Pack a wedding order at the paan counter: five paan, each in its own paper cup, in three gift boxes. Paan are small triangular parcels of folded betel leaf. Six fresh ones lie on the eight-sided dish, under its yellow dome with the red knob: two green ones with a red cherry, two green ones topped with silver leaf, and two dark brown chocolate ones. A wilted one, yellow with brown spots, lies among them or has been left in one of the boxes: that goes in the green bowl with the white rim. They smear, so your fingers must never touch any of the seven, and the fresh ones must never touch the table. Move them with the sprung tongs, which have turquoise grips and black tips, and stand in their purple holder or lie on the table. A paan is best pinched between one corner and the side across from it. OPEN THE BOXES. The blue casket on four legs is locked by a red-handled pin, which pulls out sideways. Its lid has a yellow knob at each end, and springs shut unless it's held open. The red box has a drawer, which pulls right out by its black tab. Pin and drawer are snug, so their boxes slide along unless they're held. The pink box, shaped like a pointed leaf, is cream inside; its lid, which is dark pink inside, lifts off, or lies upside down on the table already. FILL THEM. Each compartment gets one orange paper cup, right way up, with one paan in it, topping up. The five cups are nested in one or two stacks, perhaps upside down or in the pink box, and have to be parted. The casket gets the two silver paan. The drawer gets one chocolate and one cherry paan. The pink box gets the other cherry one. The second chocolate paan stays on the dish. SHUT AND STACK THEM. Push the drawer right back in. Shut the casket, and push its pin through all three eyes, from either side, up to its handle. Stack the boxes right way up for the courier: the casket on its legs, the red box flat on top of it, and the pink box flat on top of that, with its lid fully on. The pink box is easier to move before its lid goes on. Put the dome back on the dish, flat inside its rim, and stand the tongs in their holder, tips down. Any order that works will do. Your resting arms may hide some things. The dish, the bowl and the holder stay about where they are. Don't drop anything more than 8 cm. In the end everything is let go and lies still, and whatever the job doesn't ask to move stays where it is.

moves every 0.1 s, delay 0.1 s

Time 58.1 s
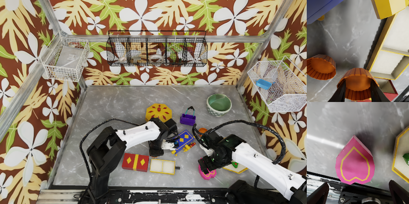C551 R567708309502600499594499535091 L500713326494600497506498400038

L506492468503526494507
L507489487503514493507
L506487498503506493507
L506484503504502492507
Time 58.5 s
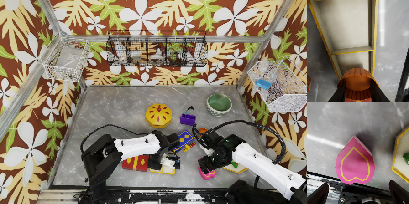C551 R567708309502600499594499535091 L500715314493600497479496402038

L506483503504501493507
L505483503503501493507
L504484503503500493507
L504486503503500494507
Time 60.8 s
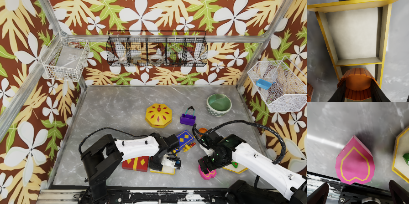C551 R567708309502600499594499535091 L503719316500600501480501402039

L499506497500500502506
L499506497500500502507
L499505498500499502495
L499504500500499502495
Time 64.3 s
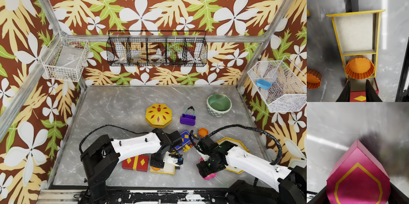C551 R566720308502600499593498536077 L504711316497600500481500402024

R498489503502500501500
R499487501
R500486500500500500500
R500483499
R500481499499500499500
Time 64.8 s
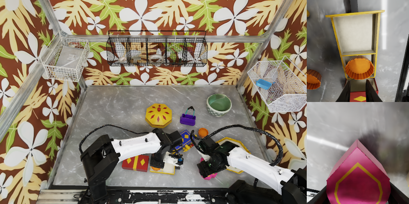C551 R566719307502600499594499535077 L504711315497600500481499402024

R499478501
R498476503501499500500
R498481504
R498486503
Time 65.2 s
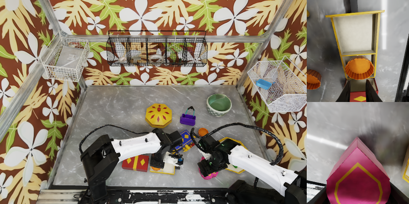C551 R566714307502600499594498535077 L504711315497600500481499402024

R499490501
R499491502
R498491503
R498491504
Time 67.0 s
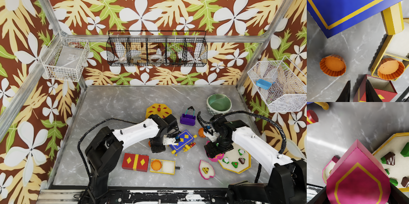C551 R576706328502600499592498539077 L503709335500600501523501403024

R534505567500484501500 L489507534499474500500
R534509567500485501500 L493503517499485500500
R534512567500486501500 L497499508500492500500
R533521565501487501500 L498498503500496500500
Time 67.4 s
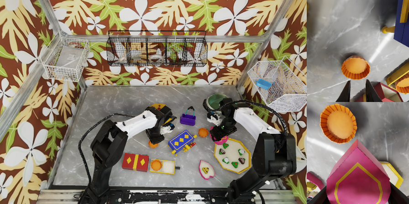C551 R588706351503600499587498550077 L500712346500600501546501411024

R533528563501489501500 L498498502
R523534542501492501500 L497498502
R513536524501495501500 L497498502
R504531505499497501500 L497498502
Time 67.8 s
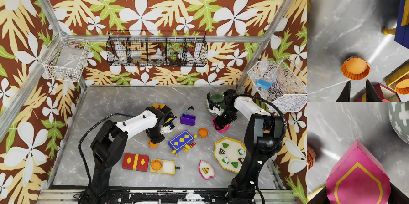C551 R598714370503600501582497557077 L500712346500600501548501412024

R501528496497499501500 L497498502
R500524494496500501500 L498499502
R500521492496500502500 L498499501
R500517493497500502500
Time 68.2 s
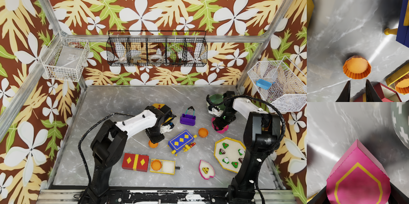C551 R598718371503600501581497558077 L500711346500600501549501413024

R500515493497500502500
R499514493497500502500
R500513493497501502500
R500512494497501502500
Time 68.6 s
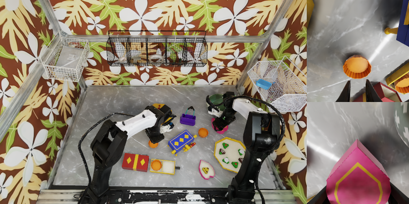C551 R598719371503600501581497559077 L499711346500600501549501413024

R500509496497501502500
R500504498
hold
hold
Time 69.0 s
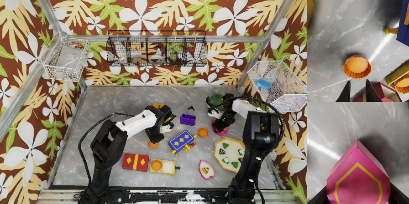C551 R598722369502600498581499558077 L499711346500600501549501413024

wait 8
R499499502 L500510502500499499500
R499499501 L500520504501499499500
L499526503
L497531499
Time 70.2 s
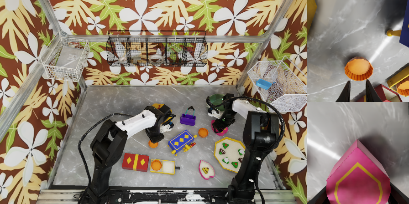C551 R598722369502600498582500558077 L499713347500600501550501413024

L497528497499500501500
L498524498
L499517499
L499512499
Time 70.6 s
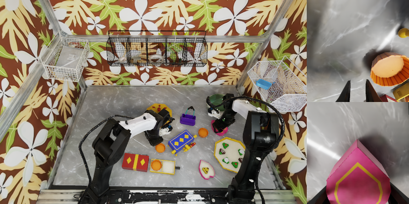C551 R598722369502600498582500558077 L498720346499600500550500413024

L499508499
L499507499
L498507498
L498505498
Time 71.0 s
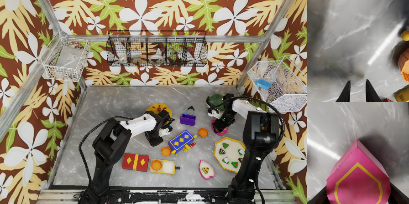C551 R598722369501600498582500558077 L499721347500600501550501413024

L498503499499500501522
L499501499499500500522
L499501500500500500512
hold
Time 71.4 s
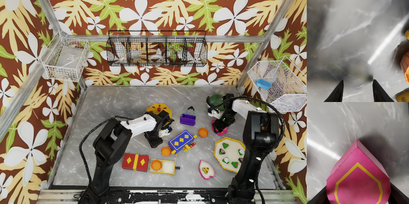C551 R598722369501600498582500558077 L498723346499600500550500413045

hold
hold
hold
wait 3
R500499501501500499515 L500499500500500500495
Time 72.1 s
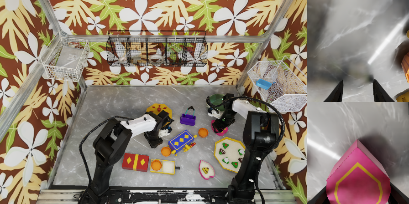C551 R598722369501600498582500558077 L498723346499600500550500413046

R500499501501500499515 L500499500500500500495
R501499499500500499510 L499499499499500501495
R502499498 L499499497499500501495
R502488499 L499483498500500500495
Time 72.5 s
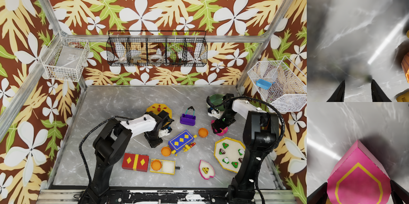C551 R598722369501600498582500558090 L498723346499600500550500413039

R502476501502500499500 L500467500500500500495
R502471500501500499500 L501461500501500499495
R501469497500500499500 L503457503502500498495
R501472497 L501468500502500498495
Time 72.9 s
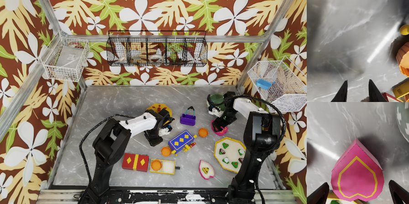C551 R598717370501600500582499558090 L498718346498600499550500413032

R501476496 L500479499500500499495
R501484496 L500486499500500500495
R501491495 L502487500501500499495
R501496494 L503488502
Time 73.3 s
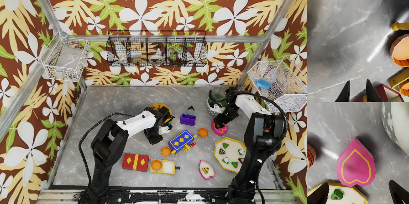C551 R598710371501600500582499558090 L497714346498600499550500413025

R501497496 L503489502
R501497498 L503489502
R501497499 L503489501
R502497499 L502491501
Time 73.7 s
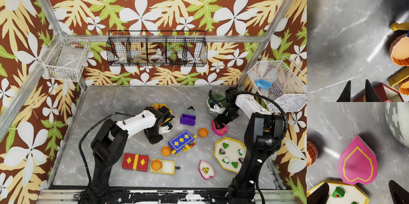C551 R598710370501600498582500558090 L498714346498600499550500413023

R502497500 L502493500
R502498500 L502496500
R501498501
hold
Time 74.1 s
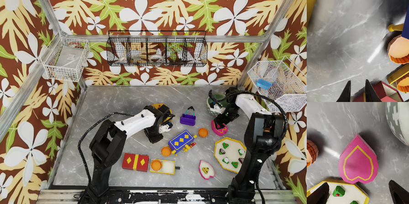C551 R598710370501600498582500558090 L498711346499600500550501414023

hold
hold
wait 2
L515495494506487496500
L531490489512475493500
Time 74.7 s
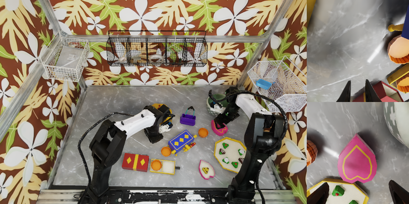C551 R598709370502600498582500558090 L498711346499600500551501414023

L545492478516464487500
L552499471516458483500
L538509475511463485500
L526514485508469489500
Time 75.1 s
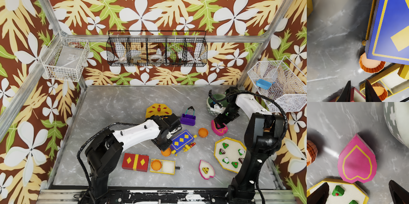C551 R598709370502600498582500558090 L511708336509599513572503430023

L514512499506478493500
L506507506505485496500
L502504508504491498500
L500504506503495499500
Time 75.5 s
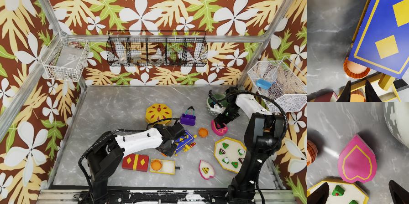C551 R598709370502600498582500558090 L515710333512597519584500446023

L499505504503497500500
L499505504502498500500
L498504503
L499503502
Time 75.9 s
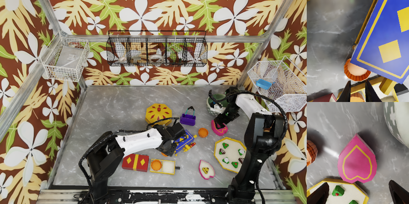C551 R598709370502600498582500558090 L515711334512597521586500449023

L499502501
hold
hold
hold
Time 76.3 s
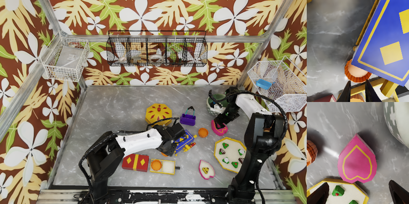C551 R598709370502600498582500558090 L515711334512597522586500450023

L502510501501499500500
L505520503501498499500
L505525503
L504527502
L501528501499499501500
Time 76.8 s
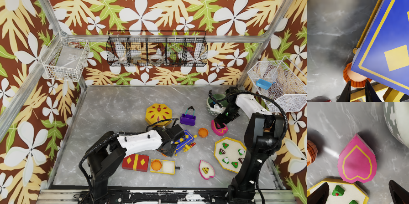C551 R598709370502600498582500558090 L516715335513596523587500451023

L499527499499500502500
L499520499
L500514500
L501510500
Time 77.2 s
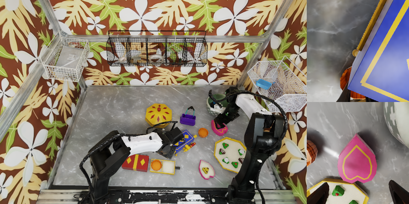C551 R598709370502600498582500558090 L515720334513596523587500451023

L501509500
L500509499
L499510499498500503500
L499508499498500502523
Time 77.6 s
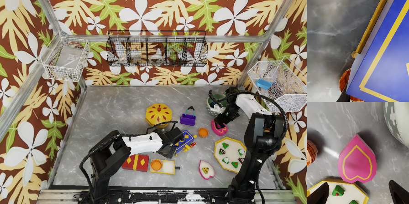C551 R598709370502600498582500558090 L515721335513596523587500451023

L500504499499500501523
L500503499499500501512
L498504498498500501507
L499504498498500501507
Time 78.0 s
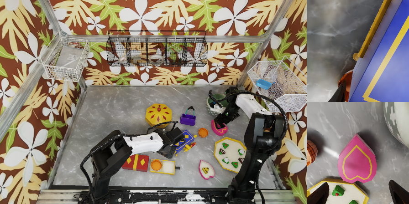C551 R598709370502600498582499558090 L516721335513596524587501451038

L499504498498500501507
L498504498499500501507
L499504498499500501507
L499504498499500501507
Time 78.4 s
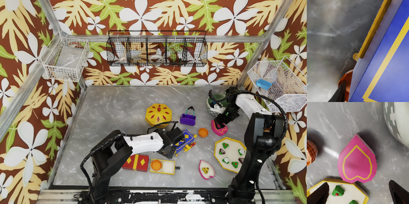C551 R598709370502600498582499558090 L516721335512596523587501451038

L498504498499500501507
L499504498499500501507
L499504498499500501507
L499504498499500501507
L499504498499500501507
L499504498499500501507
L498504498499500501507
L499504498499500501507
L499504498499500501507
L498504498499500501507
R488485498500505499495 L500497499500500499507
R476470496500510498495 L502489500501500497507
R471456498502514497490 L502488500501500497507
R471449500504517496490 L502486501502500496507
R467448504507526496490 L500485499501500497507
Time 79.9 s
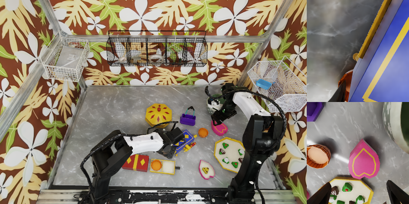C551 R591700371503600502585497553081 L516721335512596523587501451038

R461451507509533495490 L498483498501500498507
R445458512513540499490 L498476498498500501507
R435464518518544502494 L499468498496501505507
R432486518518547507500 L502449490497506502506
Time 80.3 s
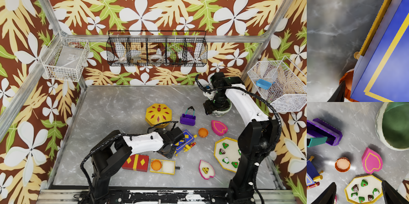C551 R575684376507599514595490528067 L515719335510597523587502451040

R434504520519549511500 L502439480498510499505
R452521515513540509500 L503440468500516496505
R469531512509531506500 L507436464502519493505
R488526510505521503500 L509468459503523492500
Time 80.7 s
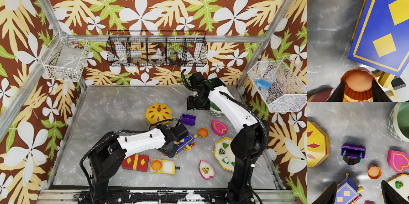C551 R553681378505596527600497492066 L516707330509598519583503444042

R498519511503514501500 L508503456503525493500
R501511512503508500500 L500526461501520497500
R502511510502505499500 L497529471500515499500
R502511509501504498500 L507506490502508494500
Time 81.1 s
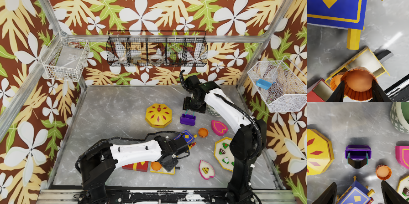C551 R550684378506596529598500480066 L515711315512598515569503427042

R502512508501503497500 L512494499503505492500
R503512506500502497500 L512488502503503492500
R502510504 L509488501502503494500
R501506501 L507489500502502495500
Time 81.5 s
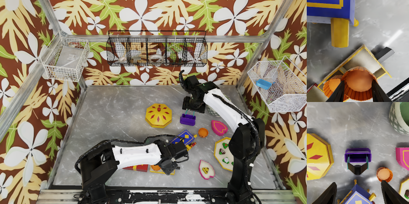C551 R551686380508595530597499477066 L515714314514598516566502425042

L506489499502502495500
L505489499501502495500
L503490500501501496500
L502493500
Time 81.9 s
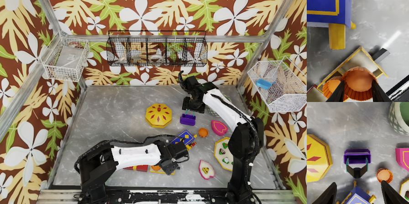C551 R551687381509595530597498477066 L517713314517597516565501424042

L501497500
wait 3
L498503500501500505500
L497504501502500509500
L500505502502500511500
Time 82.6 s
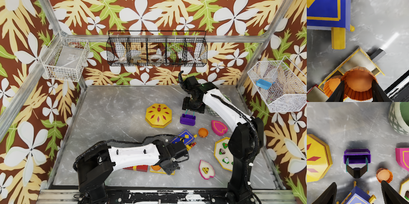C551 R551687381509595530597498477066 L517711313518597517565501424042

L503507505503499511500
L503512506503498509500
L501515505503498507500
L500516504502498505500
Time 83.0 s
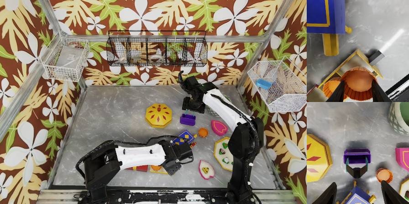C551 R551687381509595530597498477066 L519713313512598518563506423042

L500516504502498504500
L499517504502498503500
L497519503501498504500
L495518502501498504500
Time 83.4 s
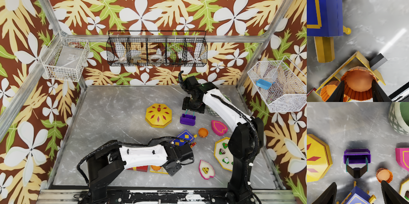C551 R551687381509595530597498477066 L519715314511598518563508423042

L496514502501498504500
L497511503501498504500
L497509503501498503500
L497509503501498504500
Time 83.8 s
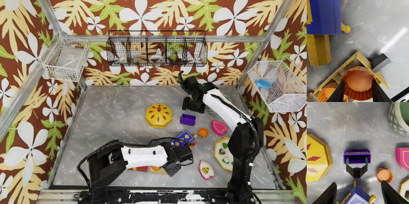C551 R551687381509595530597498477066 L519717314510598518563508423042

L497509503501498503500
L497508502501499503495
L499503502501499502495
L499501501501499501495
